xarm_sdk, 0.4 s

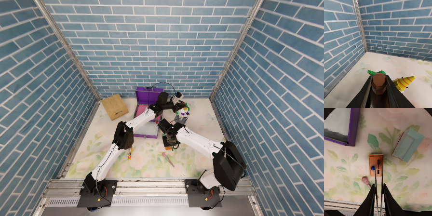R 233 -123 86, 16 2 -99, 21 -98 2, 19. L 490 -227 196, 31 -93 -21, -95 -32 0, 28. Camera -54 -58 801, 64 -1 -77, -1 -100 1
right.set_servo_cartesian([232.8, -122.5, 85.7, 179.0, -9.2, 12.5])
right.set_gripper_position(176)
left.set_servo_cartesian([489.7, -226.7, 196.2, -179.7, -78.1, -71.9])
left.set_gripper_position(262)

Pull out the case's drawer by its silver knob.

right.set_servo_cartesian([232.1, -123.1, 87.4, 179.0, -9.2, 12.5])
right.set_gripper_position(169)
left.set_servo_cartesian([489.7, -226.8, 196.3, -179.6, -78.2, -72.0])
left.set_gripper_position(198)
